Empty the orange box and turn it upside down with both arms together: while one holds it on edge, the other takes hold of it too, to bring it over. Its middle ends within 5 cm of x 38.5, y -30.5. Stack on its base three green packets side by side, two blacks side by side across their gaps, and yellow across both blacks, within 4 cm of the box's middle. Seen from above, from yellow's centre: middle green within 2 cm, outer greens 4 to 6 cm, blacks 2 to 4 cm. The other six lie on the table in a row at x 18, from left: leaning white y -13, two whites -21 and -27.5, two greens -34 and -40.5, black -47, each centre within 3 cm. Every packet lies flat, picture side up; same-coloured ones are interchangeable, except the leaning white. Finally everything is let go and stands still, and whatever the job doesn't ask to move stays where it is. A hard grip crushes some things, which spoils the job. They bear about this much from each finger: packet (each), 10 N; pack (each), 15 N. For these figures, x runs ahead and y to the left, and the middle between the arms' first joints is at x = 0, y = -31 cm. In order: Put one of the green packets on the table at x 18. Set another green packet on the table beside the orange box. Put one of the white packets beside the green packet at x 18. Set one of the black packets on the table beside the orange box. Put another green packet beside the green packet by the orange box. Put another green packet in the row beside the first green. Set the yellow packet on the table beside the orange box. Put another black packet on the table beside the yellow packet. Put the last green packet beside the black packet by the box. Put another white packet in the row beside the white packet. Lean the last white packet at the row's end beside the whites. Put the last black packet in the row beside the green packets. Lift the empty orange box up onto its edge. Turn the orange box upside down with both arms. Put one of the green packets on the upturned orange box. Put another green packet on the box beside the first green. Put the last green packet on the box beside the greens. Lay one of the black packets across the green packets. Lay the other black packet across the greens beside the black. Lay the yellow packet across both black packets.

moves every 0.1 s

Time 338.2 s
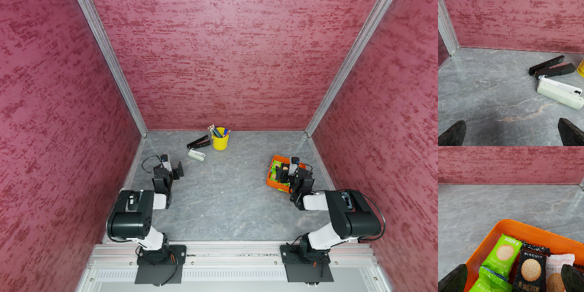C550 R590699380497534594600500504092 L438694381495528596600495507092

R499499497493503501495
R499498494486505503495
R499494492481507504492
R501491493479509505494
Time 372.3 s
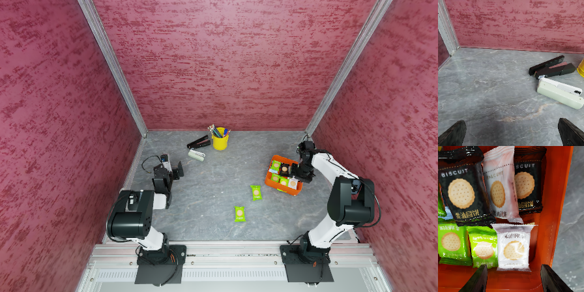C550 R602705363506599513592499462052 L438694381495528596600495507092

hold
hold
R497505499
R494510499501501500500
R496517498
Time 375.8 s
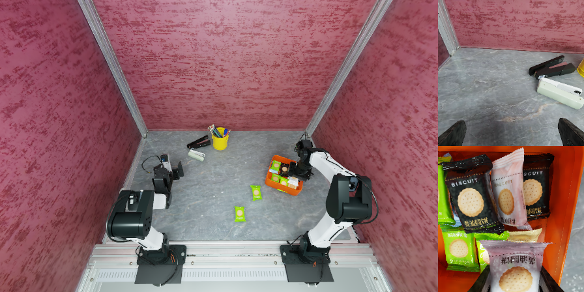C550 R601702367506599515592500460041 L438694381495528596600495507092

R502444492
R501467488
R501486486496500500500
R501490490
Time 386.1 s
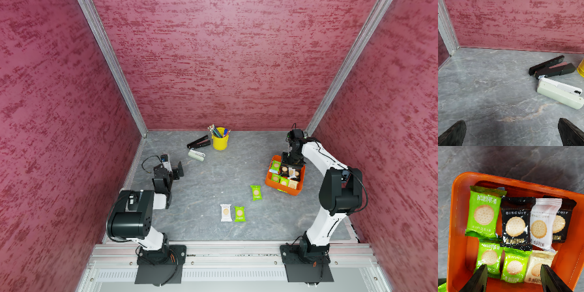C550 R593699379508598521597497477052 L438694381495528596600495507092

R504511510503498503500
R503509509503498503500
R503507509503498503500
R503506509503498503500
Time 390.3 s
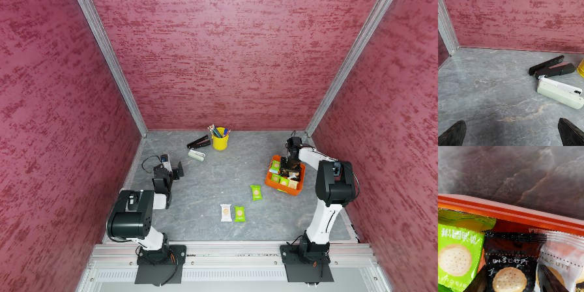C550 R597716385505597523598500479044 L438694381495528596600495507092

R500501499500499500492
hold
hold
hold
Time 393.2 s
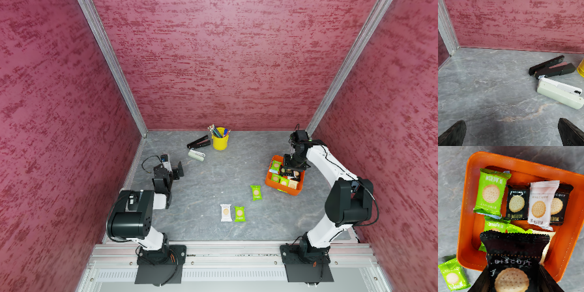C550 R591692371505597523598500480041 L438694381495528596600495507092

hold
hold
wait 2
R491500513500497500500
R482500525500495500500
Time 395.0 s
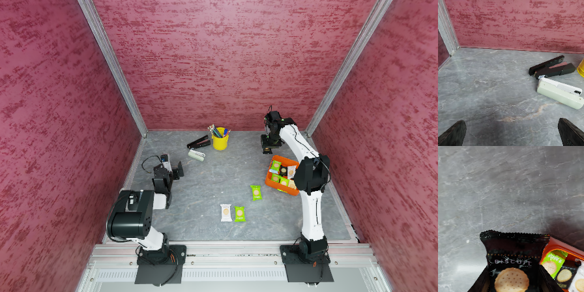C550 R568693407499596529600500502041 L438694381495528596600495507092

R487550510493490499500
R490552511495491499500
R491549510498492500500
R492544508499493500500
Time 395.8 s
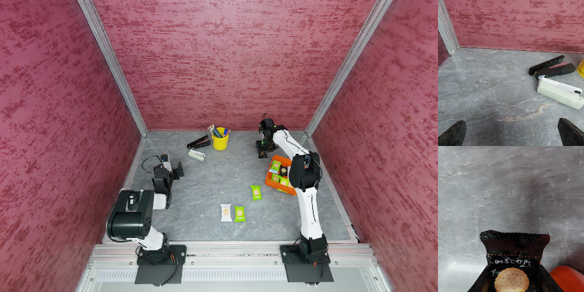C550 R565709412497596527599500511041 L438694381495528596600495507092

R496536495496498500500
R497534495496498500500
R496530496496498500500
R496530495496498500500
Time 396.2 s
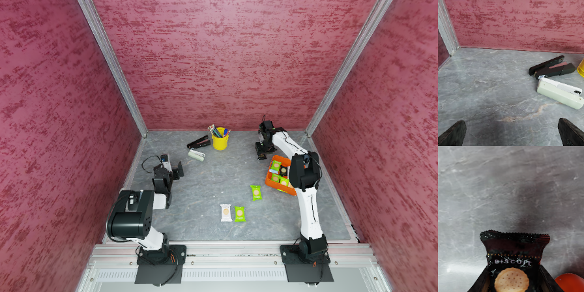C550 R565712412497596528599500511041 L438694381495528596600495507092

R497532494495498499500
R497534492494498499500
R497531492494498499500
R498529492494498499500
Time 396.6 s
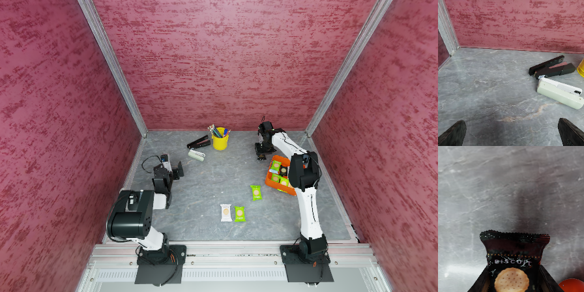C550 R565714413497596528599500511041 L438694381495528596600495507092

R498527492495498499507
R498527492495498499507
R498527491494498499505
R498525491494498499500
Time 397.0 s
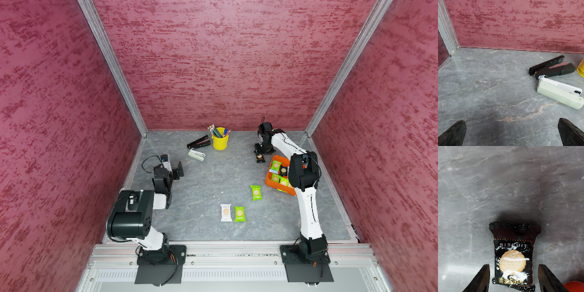C550 R565716412497596527599500511047 L438694381495528596600495507092

R499522492495498499500
R499516494496499500500
R499507497
hold
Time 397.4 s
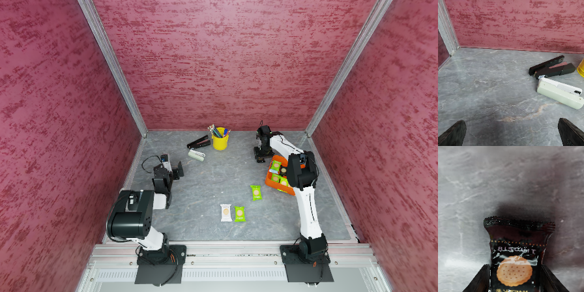C550 R565721410497597523599500513047 L438694381495528596600495507092

R500497501
R500497501
R500497501
R501497501
R501497501
R501497501
R501498501
R501498501
R500498501
R500498501
R500498501
R500498501
R500498501
R500498501
R500498501
R500498501
R500498500
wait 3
R500487499
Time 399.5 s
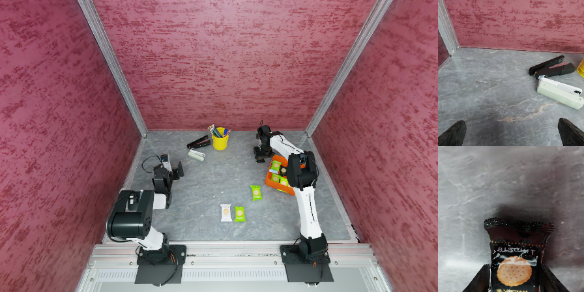C550 R564721410497597523599500513047 L438694381495528596600495507092

R500475499
R501457496500504500500
R502444492499508500500
R507441476498512500500
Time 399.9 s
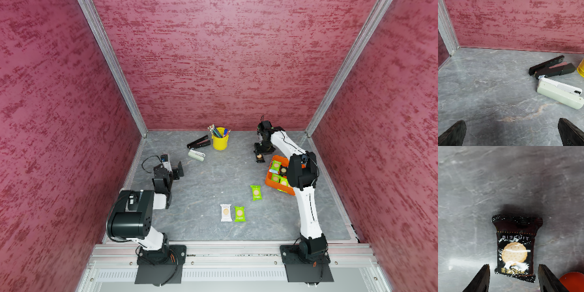C550 R564711411497597523599501510047 L438694381495528596600495507092

R511439463497515500500
R517449454497516500500
R521462453497516499500
R523478457496515498500
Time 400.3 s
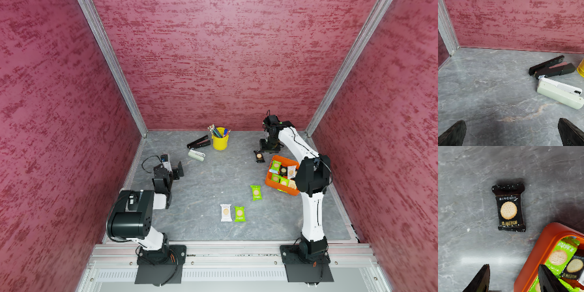C550 R567695401498597523600502500047 L438694381495528596600495507092

R525489460496514498500
R528493461497514498500
R530494464498513499500
R532492467501513499500
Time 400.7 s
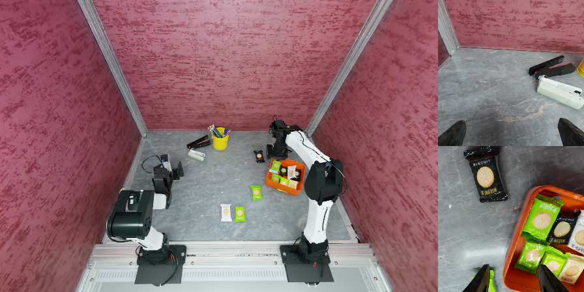C550 R573694387501599516599501489047 L438694381495528596600495507092

R531493469502513499500
R529496470502512499500
R528504471501513498500
R527510472501513498500
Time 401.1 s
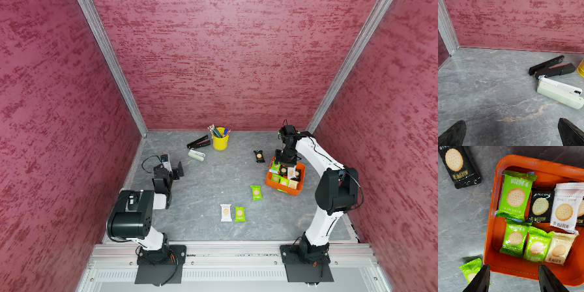C550 R582693375502599515597501477047 L438694381495528596600495507092

R525514473501512498500
R519509483502510499500
R514509491503508499500
R511511495503507498500
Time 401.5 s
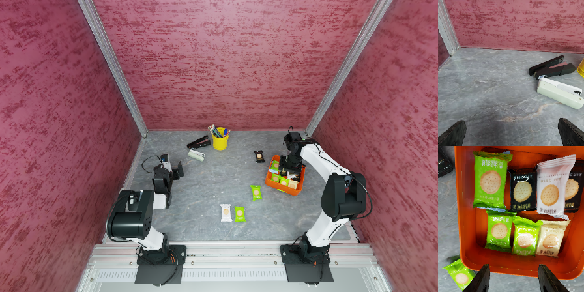C550 R587697370504599514595501470047 L438694381495528596600495507092

R510515493502507498500
R510514493501507498500
R510509495502507498500
R509506496503506498500
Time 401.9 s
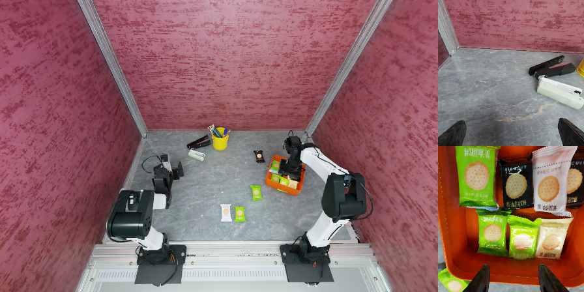C550 R588702367504599512594500466047 L438694381495528596600495507092

R509506496503506498500
R509506495502505498500
R509507495501505498500
R508505495501505498500
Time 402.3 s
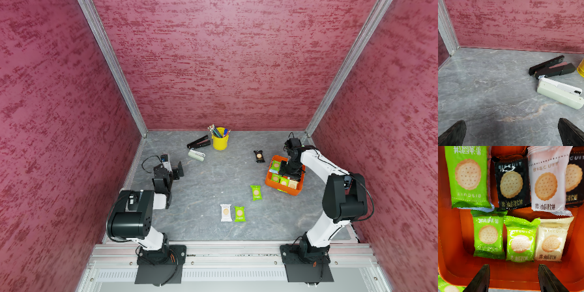C550 R589704366504599513593501463047 L438694381495528596600495507092

R507503496501504498500
R507501497502504498500
R507501497502503498500
R507500496501503498500
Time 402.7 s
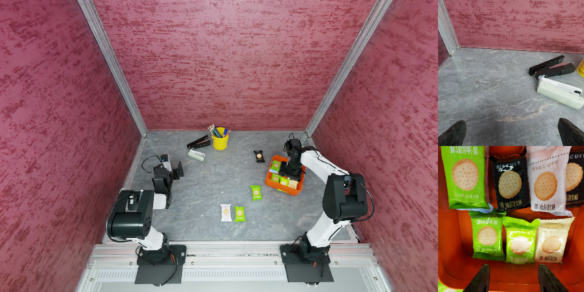C550 R589705366504599513593501462047 L438694381495528596600495507092

R506500496501503498500
R505499498501503498500
R504500498
R502500499
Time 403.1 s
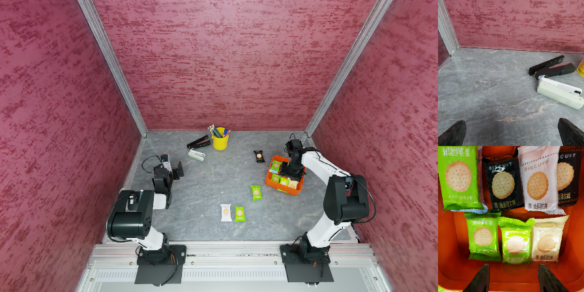C550 R591705366506599514592500460047 L438694381495528596600495507092

hold
hold
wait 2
R500508500500499500495
R500515500500499500495
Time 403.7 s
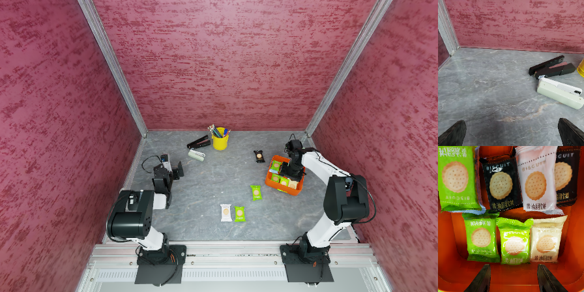C550 R591705365507599514591500460046 L438694381495528596600495507092

R501524500
R501527502
R501525503
R500524504
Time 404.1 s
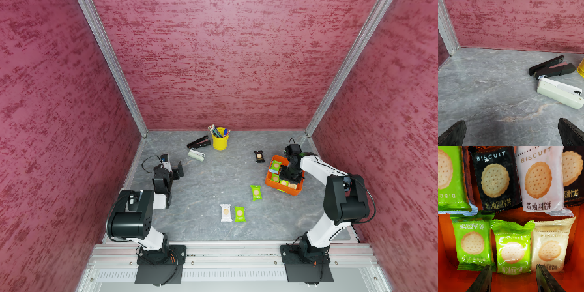C550 R591711364507599515591500459043 L438694381495528596600495507092

R500523504
R500523503
R500519502
R500517501
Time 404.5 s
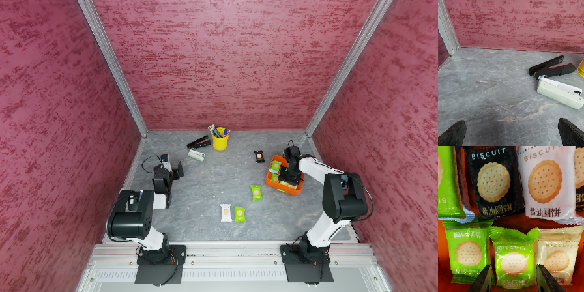C550 R591715365507598516591501459043 L438694381495528596600495507092

R500517501
R500519500497499500500
R500520499496499500500
R500519498496499500500
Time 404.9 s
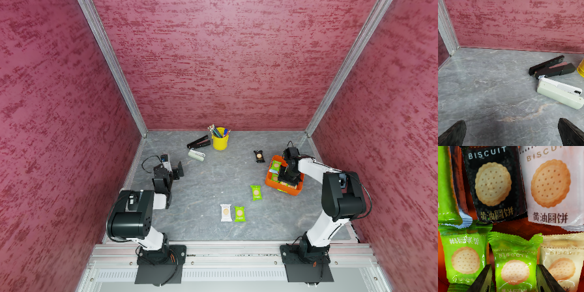C550 R591717366507598517591501459043 L438694381495528596600495507092

R500516498497499500500
R500513498
R500512498497499500500
R499511498497499500500
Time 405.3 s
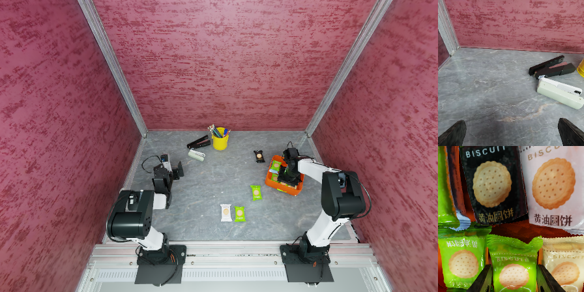C550 R591718366507598517591501459043 L438694381495528596600495507092

R500511498497499500500
R500511497496499500500
R500510497496499500500
R500506498
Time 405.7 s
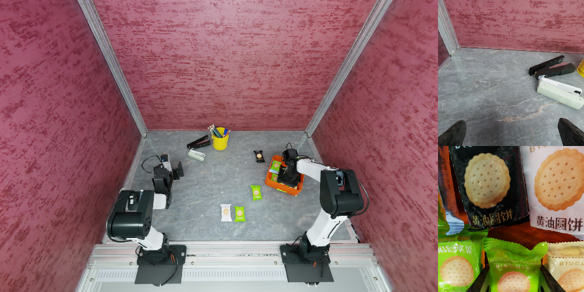C550 R591720365507599515591500459043 L438694381495528596600495507092

hold
hold
hold
R499499500500500500494
R499499500500500500494
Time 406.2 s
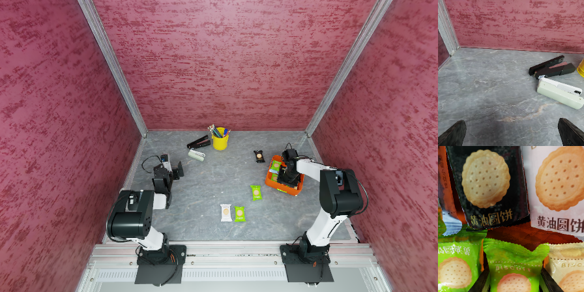C550 R591721365507599514592499460040 L438694381495528596600495507092

hold
hold
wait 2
R500491501
R500483501
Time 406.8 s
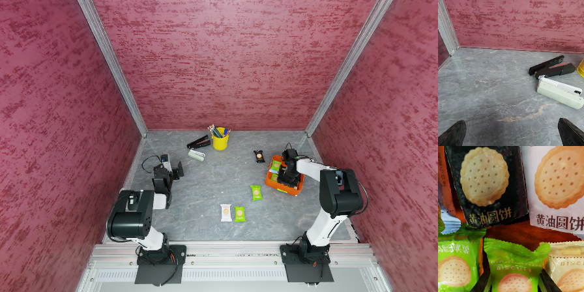C550 R591721365507599513592499460038 L438694381495528596600495507092

R500469503
R501457504
R501444505
R502436503503500500500
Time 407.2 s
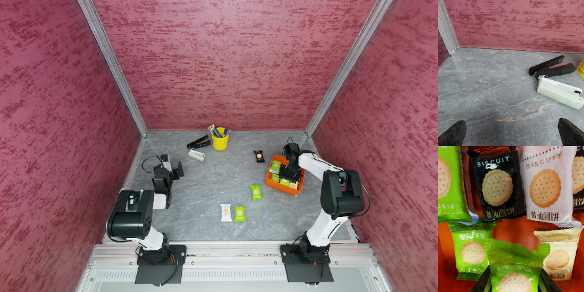C550 R591710367507599512591499460038 L438694381495528596600495507092

R502433500
R502435495
R502455491
R502474489
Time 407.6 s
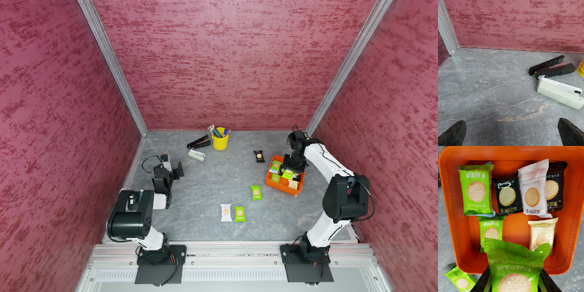C550 R591694369507599514591500460038 L438694381495528596600495507092

R502488489
R501492493
R501491498
R501491500503500501500
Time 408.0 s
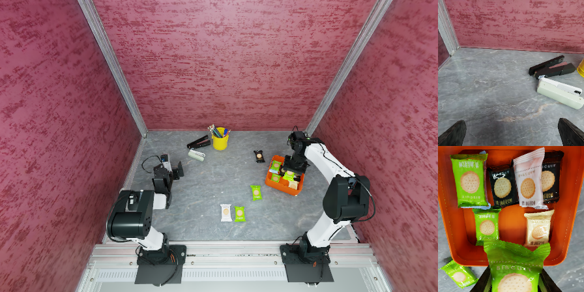C550 R592693366507599511591498460038 L438694381495528596600495507092

R501491501503500501500
R500493501503500501500
R499496501
R498499501
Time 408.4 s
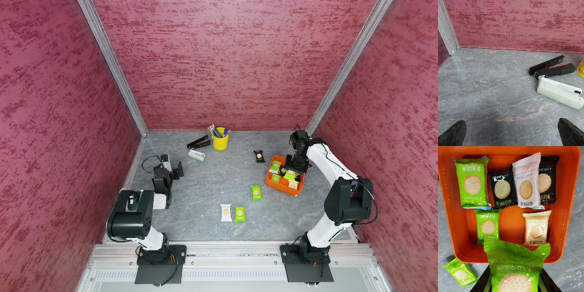C550 R592691366507599513591499459038 L438694381495528596600495507092

R498500501
R499501501
hold
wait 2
R487501493500497499500
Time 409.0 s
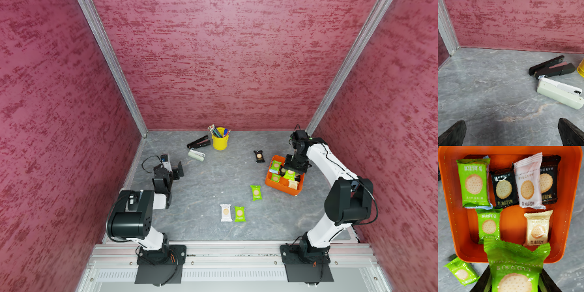C550 R592691366506599514591500460038 L438694381495528596600495507092

R475501484500493499500
R466501475500491499500
R474501480500493499500
R477504481500495499500
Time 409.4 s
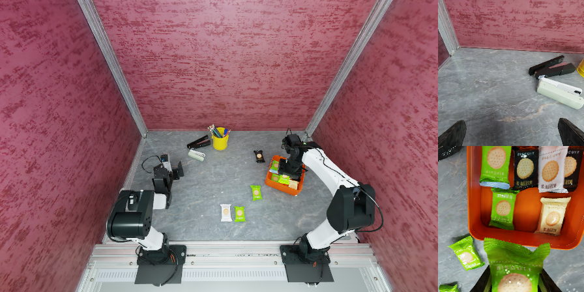C550 R582690360504599515596501471038 L438694381495528596600495507092

R476508480499496499500
R472511475499495499500
R471519476499492499500
R477527481500492499500
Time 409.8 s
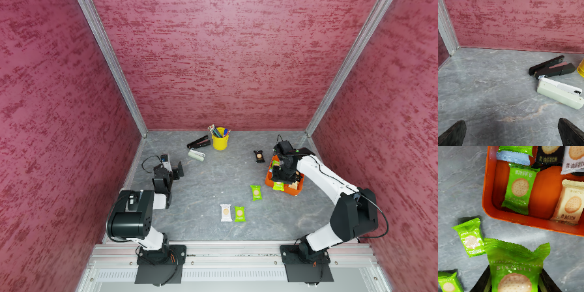C550 R574693354503599515598500479038 L438694381495528596600495507092

R483533485500492499500
R487538492501493499500
R489538497503494500500
R491536501503494500500
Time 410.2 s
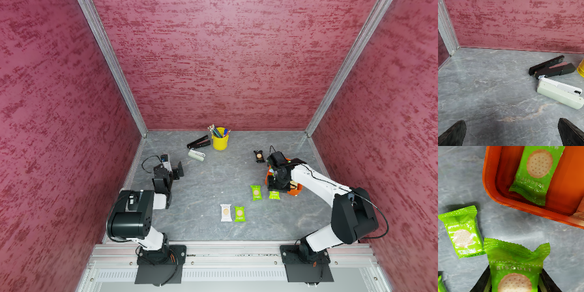C550 R570704348502599513599499487038 L438694381495528596600495507092

R493532503503496500500
R495528505502497500500
R497527504
R498525502
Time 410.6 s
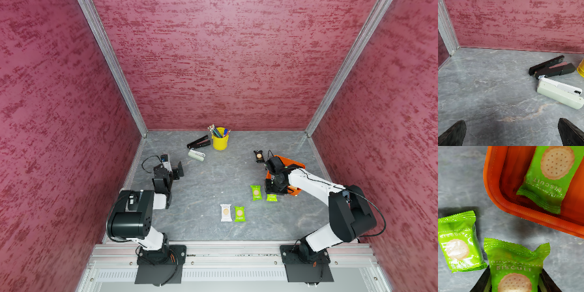C550 R568712349501599516599501490038 L438694381495528596600495507092

R499520500
R499517499
R500517498
R500518497
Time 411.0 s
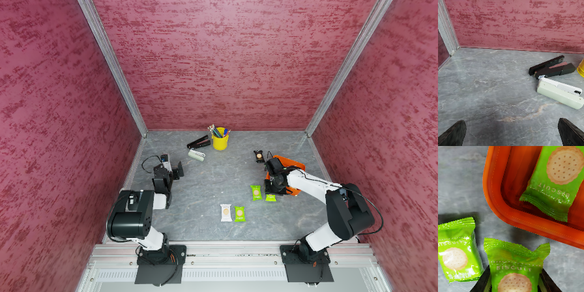C550 R568715350500598518599502490038 L438694381495528596600495507092

R501519495497500498500
R501519495497500498500
R501518495497500498500
R500516495497500498500
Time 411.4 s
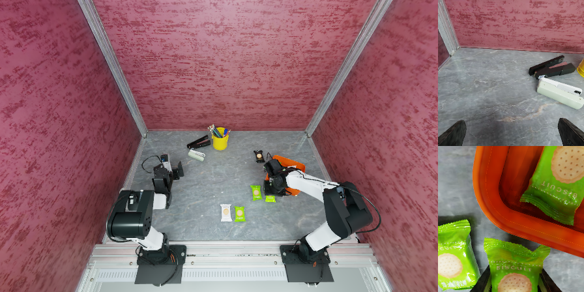C550 R568717350500598518599502490038 L438694381495528596600495507092

R500513495497500498500
R501511495497500498507
R502511495497500498507
R502511494497500498505
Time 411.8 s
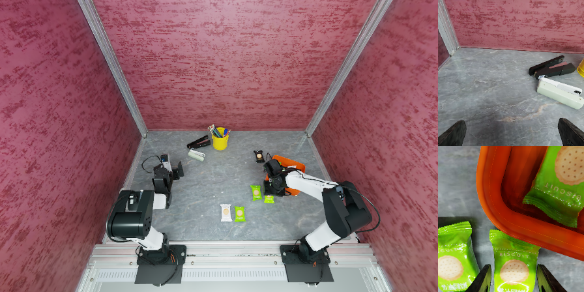C550 R568718350500598518599502490045 L438694381495528596600495507092

R502511494497500498500
R502510494497500498500
R501506496
R501502499
